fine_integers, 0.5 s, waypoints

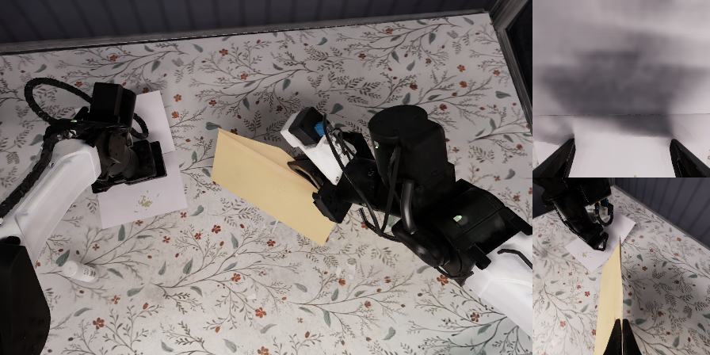R 351 -62 223, 50 65 -58, 79 -61 0, 2. L 445 222 14, 19 3 -98, 17 -99 1, 84. Camera 143 6 765, 34 -4 -94, -10 -100 1
35108,-6215,22268,-22251,-10945,-11516,234,44462,22180,1447,-31057,-2705,-2999,8405

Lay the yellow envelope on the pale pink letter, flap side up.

35124,-6269,22275,-22177,-11006,-11455,0,44462,22180,1447,-31075,-2708,-2951,8376
